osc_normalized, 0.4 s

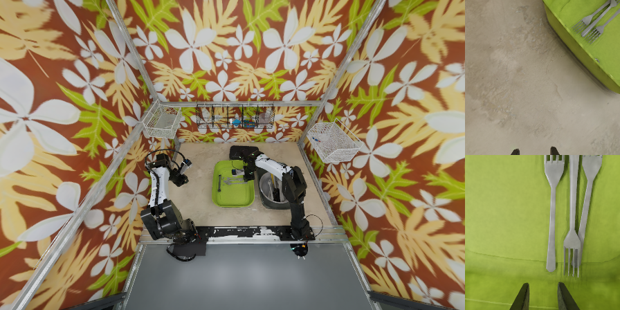R 322 -28 79, -6 20 -98, 100 5 -5, 26. L 271 355 173, 28 -25 -93, -65 -76 1, 29. Camera -119 64 893, 63 0 -78, -1 -100 0

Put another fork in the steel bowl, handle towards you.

[-0.007, 0.047, -0.216, -0.005, 0.002, -0.009, 0.45, 0.000, 0.000, 0.000, 0.000, 0.000, 0.000, 0.40]
